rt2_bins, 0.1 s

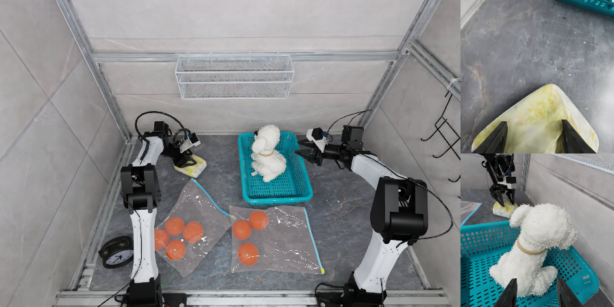R 492 -199 197, 44 85 -29, 90 -40 20, 42. L 558 237 51, 25 -61 -75, -92 -39 1, 58. Camera -116 66 889, 64 0 -77, 0 -100 0

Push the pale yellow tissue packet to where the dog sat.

0 128 128 128 128 128 128 138 128 128 129 128 128 128 96
